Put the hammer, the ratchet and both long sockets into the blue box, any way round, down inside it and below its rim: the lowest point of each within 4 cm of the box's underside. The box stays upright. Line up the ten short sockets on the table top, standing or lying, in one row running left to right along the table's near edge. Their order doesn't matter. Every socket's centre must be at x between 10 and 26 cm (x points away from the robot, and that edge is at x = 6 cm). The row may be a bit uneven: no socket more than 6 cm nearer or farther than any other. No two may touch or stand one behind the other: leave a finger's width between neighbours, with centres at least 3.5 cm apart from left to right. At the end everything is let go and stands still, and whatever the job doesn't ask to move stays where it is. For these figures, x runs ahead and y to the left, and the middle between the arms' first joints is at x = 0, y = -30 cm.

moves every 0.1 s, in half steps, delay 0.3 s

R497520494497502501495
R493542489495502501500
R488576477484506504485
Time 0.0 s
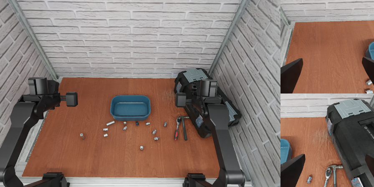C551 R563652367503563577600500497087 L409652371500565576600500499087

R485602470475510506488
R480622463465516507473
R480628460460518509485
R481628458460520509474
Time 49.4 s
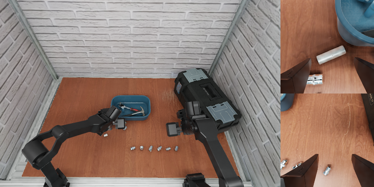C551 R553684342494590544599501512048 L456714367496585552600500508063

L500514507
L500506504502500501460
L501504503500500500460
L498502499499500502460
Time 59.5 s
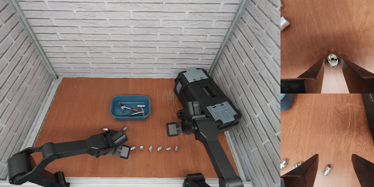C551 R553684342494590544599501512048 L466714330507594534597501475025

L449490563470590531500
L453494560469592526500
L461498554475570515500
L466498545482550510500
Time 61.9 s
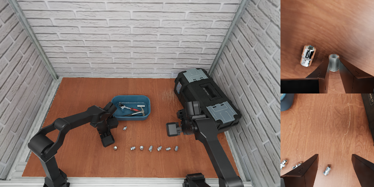C551 R553684342494590544599501512048 L451720350499600504546503411011

hold
hold
hold
L501484494
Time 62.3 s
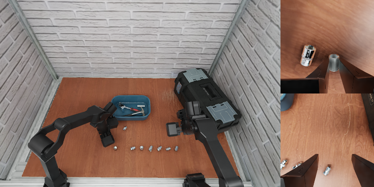C551 R553684342494590544599501512048 L451720350499600503546503411011

L503468488
L512464452501512498490
L520470414501524498490
L521494410500526500490
L519508425500522500490
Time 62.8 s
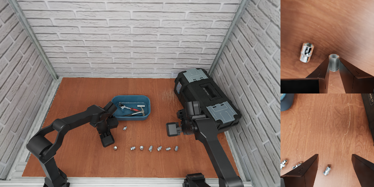C551 R553684342494590544599501512048 L451717349499600503545503411011

L509522457500512500490
L506528482
L501524498
L502516501
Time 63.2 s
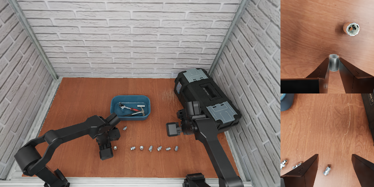C551 R553684342494590544599501512048 L455715332499600503530503405011

L502508501501500498514
L500504500500500500514
L500500500500500500513
hold
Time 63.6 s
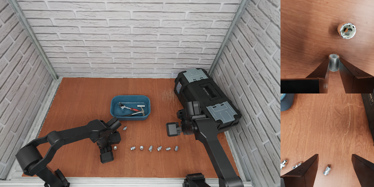C551 R553684342494590544599501512048 L455720330499600503529503404011

hold
hold
hold
L500482504
